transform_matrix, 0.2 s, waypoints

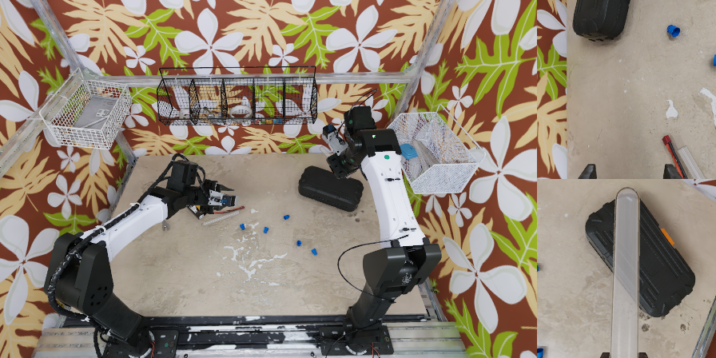R 406 -278 300, 53 4 -85, 41 -89 22, 14. L 389 64 180, 40 -70 -59, -74 13 -66, 35. Camera -124 -64 874, 65 0 -76, -2 -100 -1
right matrix: 0.745 0.411 0.526 0.406 0.463 -0.886 0.038 -0.278 0.481 0.215 -0.850 0.300; gripper: 0.014
left matrix: -0.545 -0.735 0.402 0.389 -0.698 0.133 -0.703 0.064 0.464 -0.665 -0.586 0.180; gripper: 0.035

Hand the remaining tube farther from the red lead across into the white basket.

right matrix: 0.780 0.271 0.564 0.411 0.400 -0.909 -0.115 -0.317 0.482 0.316 -0.817 0.318; gripper: 0.000
left matrix: -0.390 -0.832 0.395 0.397 -0.773 0.062 -0.632 0.085 0.501 -0.552 -0.667 0.157; gripper: 0.034
